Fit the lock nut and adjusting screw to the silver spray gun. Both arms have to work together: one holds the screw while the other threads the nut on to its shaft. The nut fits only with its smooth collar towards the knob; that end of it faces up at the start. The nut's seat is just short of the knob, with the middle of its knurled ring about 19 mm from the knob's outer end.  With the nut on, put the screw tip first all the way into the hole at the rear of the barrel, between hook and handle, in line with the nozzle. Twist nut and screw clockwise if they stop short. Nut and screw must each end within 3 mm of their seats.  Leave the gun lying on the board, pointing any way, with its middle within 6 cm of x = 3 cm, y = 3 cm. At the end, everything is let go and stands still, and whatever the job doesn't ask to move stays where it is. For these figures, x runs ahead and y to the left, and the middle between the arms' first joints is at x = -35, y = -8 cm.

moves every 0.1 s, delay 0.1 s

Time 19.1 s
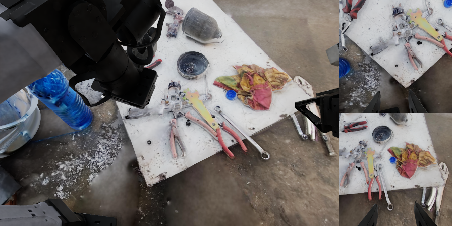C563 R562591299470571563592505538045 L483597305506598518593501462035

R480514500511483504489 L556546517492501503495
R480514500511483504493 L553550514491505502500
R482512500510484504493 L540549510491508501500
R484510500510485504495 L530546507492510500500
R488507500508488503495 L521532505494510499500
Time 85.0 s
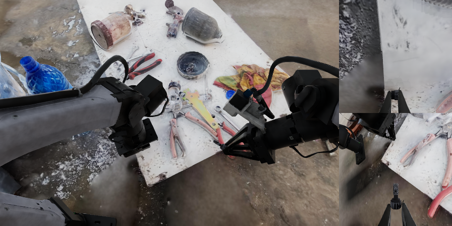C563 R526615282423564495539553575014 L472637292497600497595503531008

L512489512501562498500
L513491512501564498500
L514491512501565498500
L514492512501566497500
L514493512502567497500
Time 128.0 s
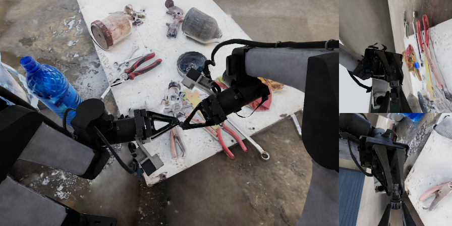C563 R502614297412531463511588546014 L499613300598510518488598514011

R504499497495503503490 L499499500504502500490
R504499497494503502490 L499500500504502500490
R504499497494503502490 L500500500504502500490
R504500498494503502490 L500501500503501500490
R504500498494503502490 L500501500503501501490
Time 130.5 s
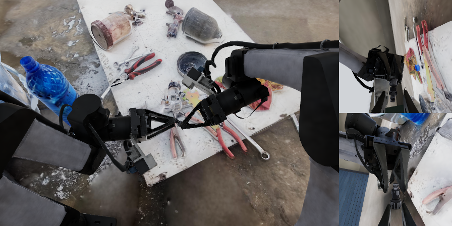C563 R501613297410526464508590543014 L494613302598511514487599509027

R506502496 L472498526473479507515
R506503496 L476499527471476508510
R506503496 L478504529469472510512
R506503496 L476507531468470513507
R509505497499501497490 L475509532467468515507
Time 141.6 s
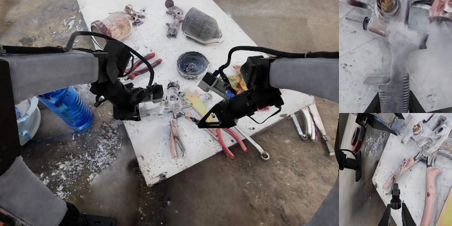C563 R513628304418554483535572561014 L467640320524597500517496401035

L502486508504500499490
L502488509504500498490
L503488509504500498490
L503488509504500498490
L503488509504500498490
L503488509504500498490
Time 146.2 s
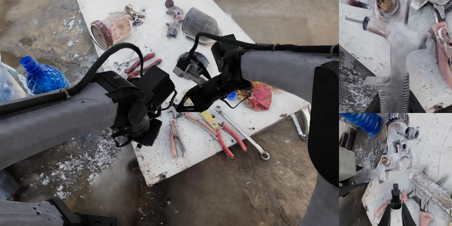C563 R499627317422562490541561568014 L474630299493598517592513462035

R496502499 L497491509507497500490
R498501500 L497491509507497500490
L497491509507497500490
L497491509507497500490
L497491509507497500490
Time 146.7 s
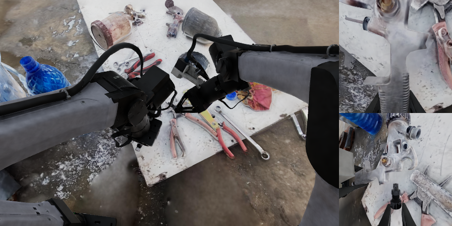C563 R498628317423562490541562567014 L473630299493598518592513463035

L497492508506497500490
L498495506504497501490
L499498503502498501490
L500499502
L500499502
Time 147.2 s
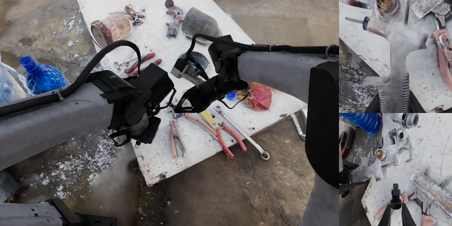C563 R498628317423563490541562567014 L473628301493597522593515465035

L500499502
hold
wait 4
R498500501
R496501501501500501490
R494501501
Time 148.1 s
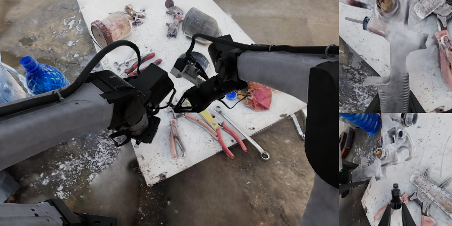C563 R497628317422562491541561568014 L473628301492597522593515466035

R493502500
R495503498499500500490
R495503499
R496502500500499501490
R496502500
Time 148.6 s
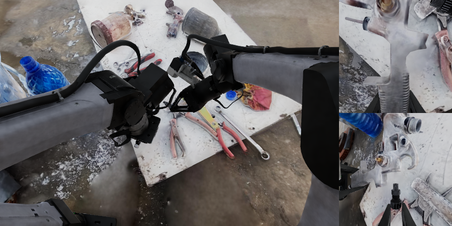C563 R494628318422562491540560569014 L473628301492597522593515466035

R496501500
R497500500
R498499500
hold
hold
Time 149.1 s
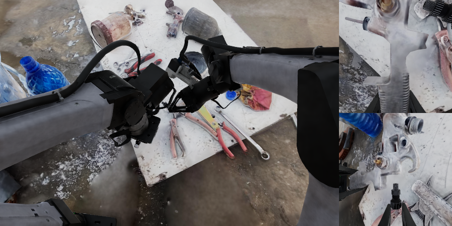C563 R493629318422562490539560569014 L473628301492597522593515466035

hold
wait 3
R498498501
R497497503
R497496503500499501490
R497497502
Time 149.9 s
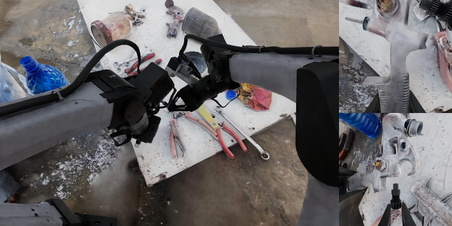C563 R493628319422562491539560570014 L473628301492597523593515466035

R498499499
R499500497
R500500496
R500500497
R500500497
R500500497
R500499496
R500499496
R501499496
R501500496
R501500497
R501499497
R501499497
R500500497
R501500497
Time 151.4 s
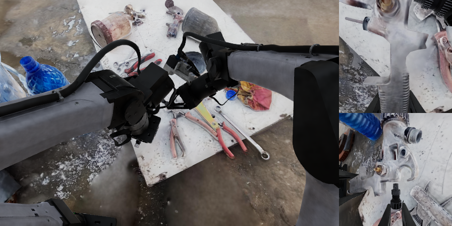C563 R492628320422562491539560570014 L473628301492597522593515466035

R501500497
R501501497
R500501498
R500501498
R499500499
R498499499
R498499499
R497499498
R497499499
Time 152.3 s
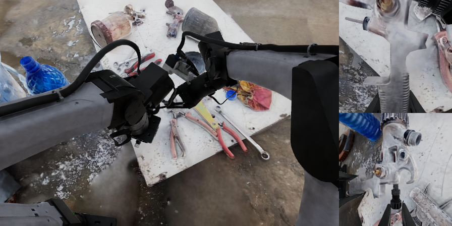C563 R491628321422561491538559571014 L473628301492597522593515466035

R497499499
R498499499
R498499499
hold
hold
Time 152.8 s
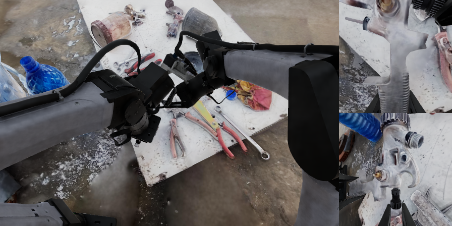C563 R490628321422561491538560570014 L473628301492597523593516466035

hold
hold
hold
hold
R498499501500499501490
R496499503501499502490
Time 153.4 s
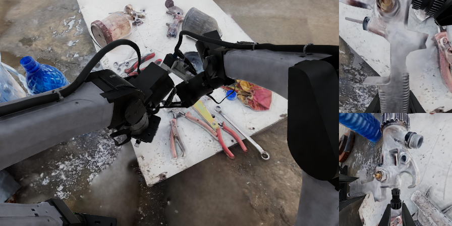C563 R490628321422561490539561570014 L473628301492597523593516466035

R495499504
R495499504
R496499503499499503490
R497499503497499504490
R497499502494498506490
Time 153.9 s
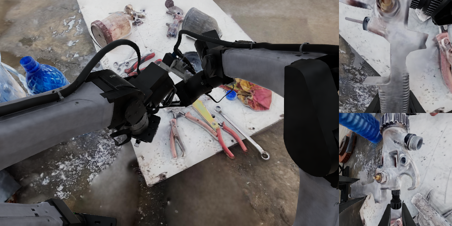C563 R489628322420559488537563568014 L472628301491597523593516467035

R498499502491497508490 L502500499
R499498503490496510490 L503500499
R499498503491496512490 L503500499
R499498503493496513490 L503500499
R499498503493496513490 L503500499
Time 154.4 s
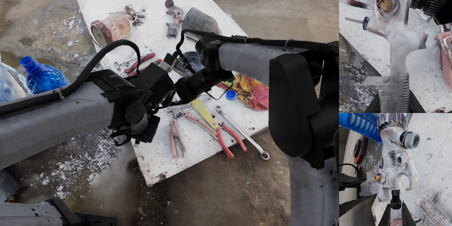C563 R489627321416548476528578556014 L472628301491597523593517468035

R499498503493496512490 L503500499
R499498504493496513490 L503500499
R499498504495497512490 L502500499
R499499504498498512490 L502500500
R499499504502499509490
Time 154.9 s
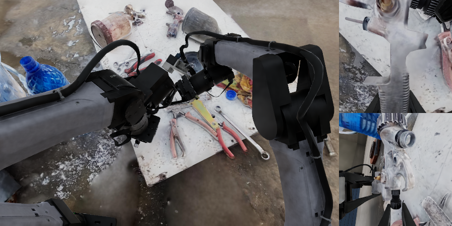C563 R489627321412534466518589543014 L472628301491597523593517468035

R499499504504499507490
R499498504504500505490
R499498504503500504490
R500498503502500503490
R500498503502500504490
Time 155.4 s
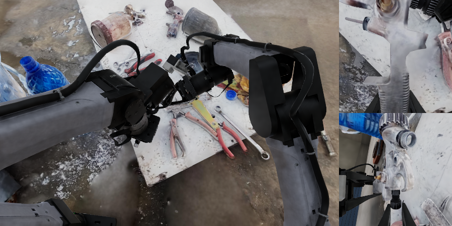C563 R488627321412532465515589544014 L472628302491597523593517468035

R499498503502500504490
R499498503503501503490
R499498503502501503490
R499498502501501503490
R499498501 L501500498
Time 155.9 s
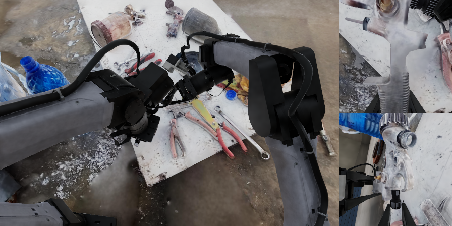C563 R489627322412532465514588545014 L472628302491597523593517468035

R499498501 L501500498
R499498501 L501500498
R499498501 L501500498
R499498501 L501500498
R499498501 L501500498
R499498500 L501500498
R500498500 L501500498
R500497500 L501500498
R500497500 L501500498
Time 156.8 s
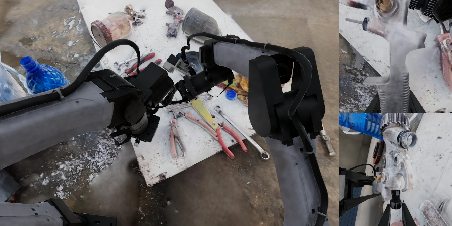C563 R488628322411531466513588545014 L472628302491597523593517467035

R500497500 L501500498
R502498499 L501500498
R503498498 L501500498
R505498497 L501500498
R505498497
R505497497
R505497497
R505496498503499500490 L498499501
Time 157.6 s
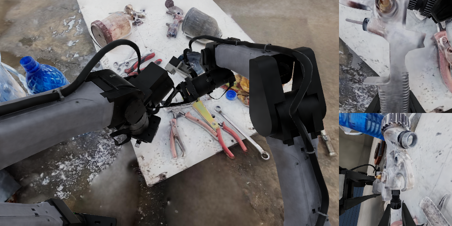C563 R489628321410528466512590543014 L473628301493597522593515465035

R505496498503499499490 L498499501
R504496499503499499490 L498499502
R504496499503499499490 L497499502
R504496499503499499490 L498499502
R504496499503499499490 L498499502
R504496499503499499490 L497499502
R503496499503499499490 L498499502
R503496499503499499490 L497499502
R504496499 L498499502
R504496499 L498499502
R504496499 L497499502
R504496498 L497499502
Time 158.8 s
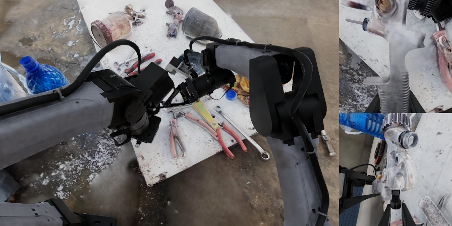C563 R490629321410528466512589544013 L473628301493597521593514465035

R503496499 L497499502
R503496498 L497499502
R504495499 L497499502
R504495499 L497499502
R504495499502499499515 L497499502
R504496499503499499515 L497499502
R503496499503499499512 L498499502
R504497499503499498500 L493499505503496502490
R504498499502499497500 L492499506503496502490
R505498498502499497500 L492499505503496502490
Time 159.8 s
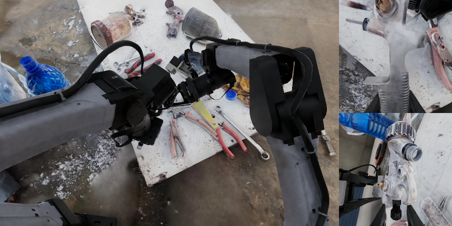C563 R489628321410527466510589544027 L475628300495598520592513462035

R513495496503499497500 L492499505503496502490
R522492495503499496500 L492499505503496502490
R531485487507499494500 L492499505503496502490
R539480484512500492500 L492499505503496502490
R534479486514500492500 L492500505502496502490
R532478484516500490500 L490501509502495503490
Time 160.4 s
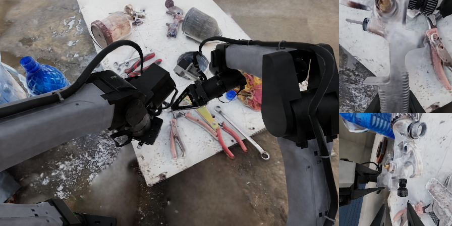C563 R497623316410530469513588546027 L475628300495598521592512462035

R533482477515500488500 L489502512502494502490
R530488478512500487500 L489502513502495502490
R530488481511500487500 L486504519501493502490
R528492482510501487500 L484505523500493502490
R524496486508500489500 L487506521500494502490
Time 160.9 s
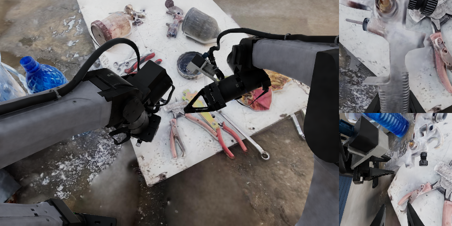C563 R506616309412540476520579558027 L472628303495598521593512466035

R521497489507500490500 L490508522500494502490
R518499491505500491500 L493508522501495501490
R517500491505500491500 L492508523501494501490
R514499494505500492500 L493505518500495501490
R512500495504499493500 L495506515500496501490
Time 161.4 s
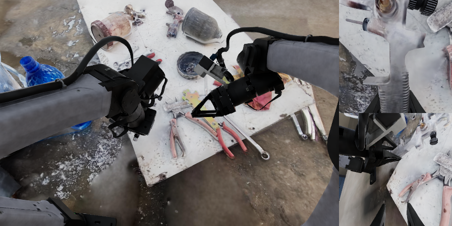C563 R509615306413545479524575561027 L470631307494598520594513469035

R512501496503499493500 L496507513501497501490
R512501496503500493500 L496509512501496501490
R512501496504500493500 L494510510500496502490
R511500495503499494500 L493513507499496502490
R510500497503499494500 L492514506498496503490
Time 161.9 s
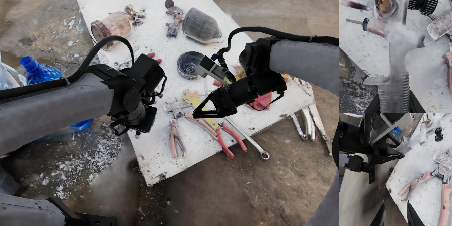C563 R510614306414546480525574562027 L471632309495597522594512469035

R510501497503499494500 L491513504498496503490
R510501498503500494500 L490513503498496503490
R510501498503500494500 L490511503498496503490
R510501497502500494500 L489511502498496503490
R510501497502500494500 L489511501497496503490
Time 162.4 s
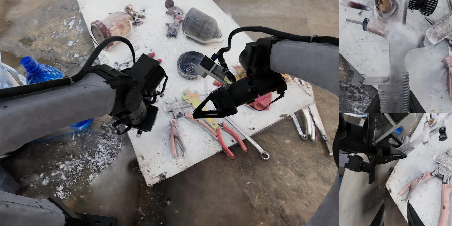C563 R510614306414546480525574562027 L472633310496597523594511469035

R510501497502500494500 L489511501497496503490
R510501497502500494500 L489511501497496503490
R510501497502499494500 L489511501497496503490
R508501497502499495500 L489511501498496503490
R505501498502499496500 L489511500498496504490
R504501498501499497500 L489511500497496504490
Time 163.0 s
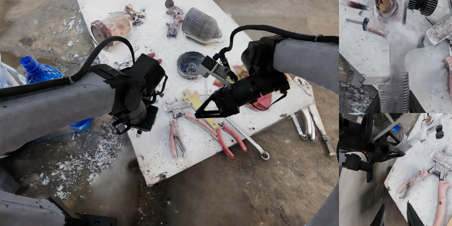C563 R511615306415549481528572563027 L472633310496597523594511469035

R504500498 L489511500497496504490
R503500498 L489511500497496504490
R503500498 L489511500497496504490
R503500498 L489511500497496504490
R503500498 L490509501498497503490
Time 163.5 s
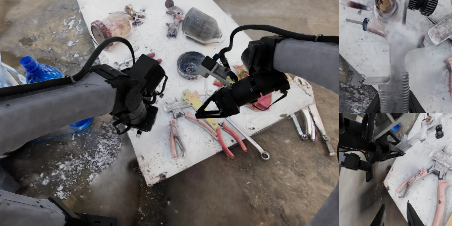C563 R511615306415550481528572563027 L471634310495598521595512470035

R503500498 L493505501500497502490
R503499498 L495502500
R502499499 L496502500
L496502500
L496502500
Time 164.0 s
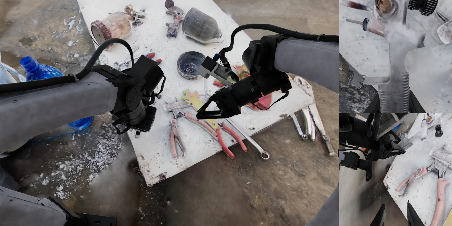C563 R512615305416551480529571564027 L470635310494598520595512470035

L496502500
L496501500
L496501501
L497501501
L497501501
L497501501
L497501501
L497504500
L497507500
L498510498
L499511498
L499511497
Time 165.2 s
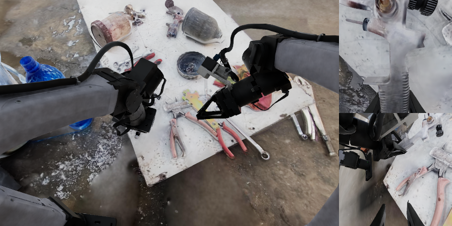C563 R512615305416551480529571564027 L469637310493597521595513471035

L500510497
L501510497
L501508497
L501507497
L501506498
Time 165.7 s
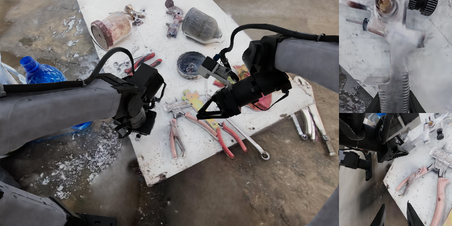C563 R512615305416551480529571564027 L469640310493597521595513472035

L501505497
L500505497
L500506497
L500506497
L500505497
L500506496
L500506496
L500506496
L500505496
L500506496
L500505496
L500505496
L500506496
L500506496
L500505496
L500505496498501501522
L500505496498501501522
L500506496498501501519
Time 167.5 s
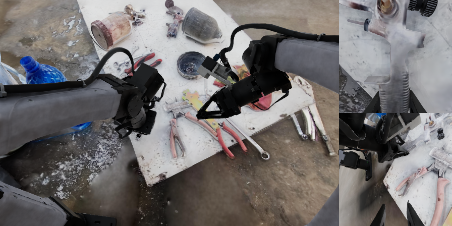C563 R512615305416551480529571564027 L469640312492597524595515474055

L502507492496501500500
L502508491496501500500
L502508491496501499500
L502499491496501500500
L502491489495501500500
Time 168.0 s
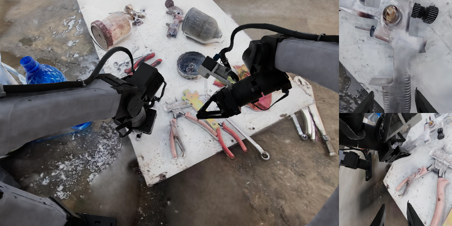C563 R512615305416551480529571564027 L469640312492597525595515474056

L503476490496501499500
L507461494498502498500
L512448500502502495500
L514444502503501494500
L512451500503501495500
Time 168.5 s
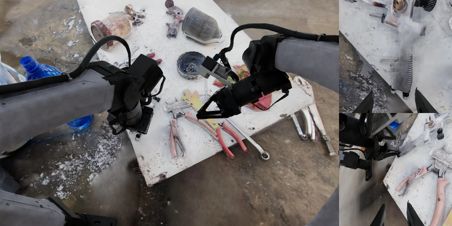C563 R512615305416551480529571564027 L467628308488597519595517473056

L512458499502501495500
L510468498501501496500
L509473498501501496500
L509480498501501496500
L508484498501501496500
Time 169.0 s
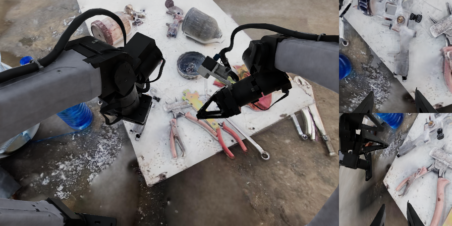C563 R512615305416551480529571564027 L468618308489597520595516473056

L508488498501501496500
L507489497500502497500
L507489497500502497500
L507489498500502497500
L507490498501502496500
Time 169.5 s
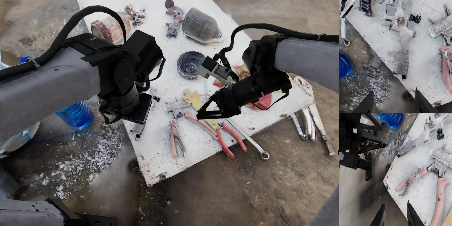C563 R512615305416551480529571564027 L468617308489597520595516474056

L507490498500502496500
L507491497500502497500
L507491497500502497500
L507491497500502497500
L507491497500502497500
L507491497500502497500
L506492499500501496500
L505494499500501497500
L504498498
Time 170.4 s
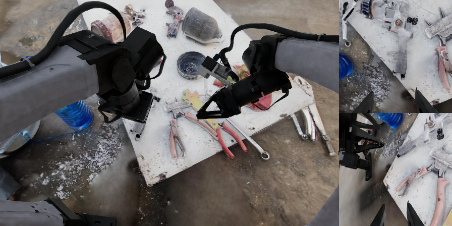C563 R512615305416551480529571564027 L469615309491597522595515473056

L503500497
L503500497
L503500498
L503500498
L502500498
L502500498
L502500498
L502500498
L502500498
L502500498
L502500499
L501499499
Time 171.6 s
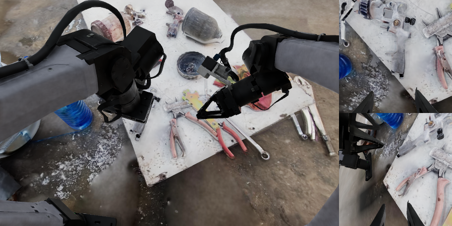C563 R512615305416551480529571564027 L470615308492597521595514473056

hold
hold
hold
hold
hold
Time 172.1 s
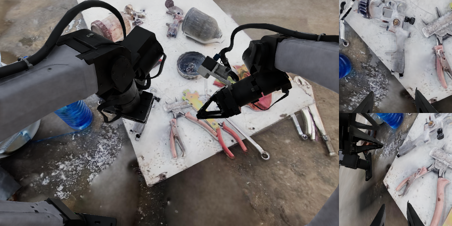C563 R512615305416551480529571564027 L470614308492597521595514472056

hold
hold
hold
hold
hold
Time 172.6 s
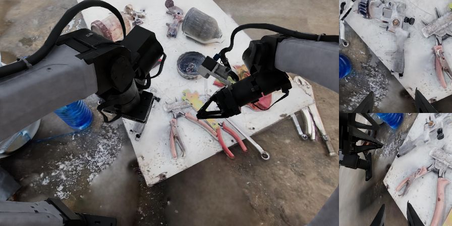C563 R512615305416551480529571564027 L470614308492597521595514472056

hold
hold
hold
hold
hold
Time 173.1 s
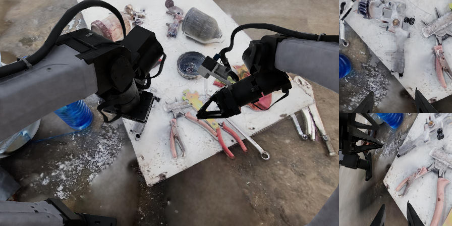C563 R512615305416551480529571564027 L470614308492597521595514472056

done
